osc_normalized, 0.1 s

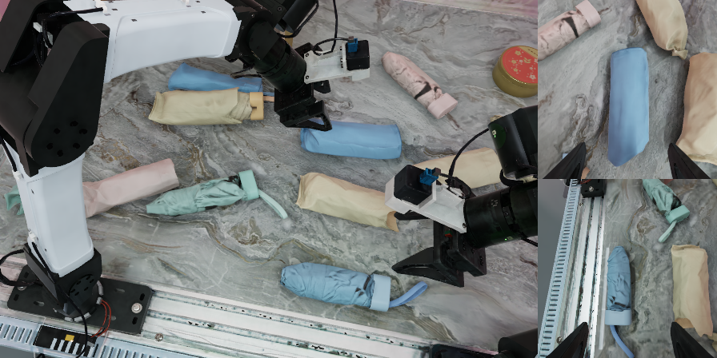R 124 -127 145, -8 67 -74, 99 0 -11, 72. L 342 2 110, 12 -60 -79, -99 -16 -2, 69. Camera -120 4 706, 47 9 -88, 19 -98 1

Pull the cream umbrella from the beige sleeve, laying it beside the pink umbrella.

[0.056, 0.033, 0.055, -0.016, 0.019, -0.024, -0.15, -0.002, 0.069, -0.008, 0.019, -0.021, 0.008, -0.50]
